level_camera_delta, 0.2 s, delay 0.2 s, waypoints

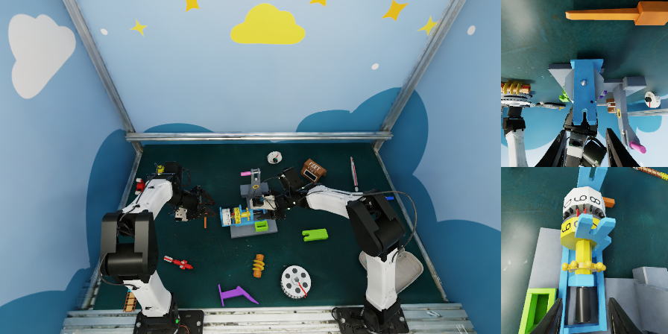R 46 846 468, -73 68 4, -15 -22 97, 47. L -120 786 443, 70 71 10, -14 -1 99, 39. Camera 906, 1 78 63, 100 -2 0

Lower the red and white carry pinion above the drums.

R499501499498501500502 L500500500500500500499
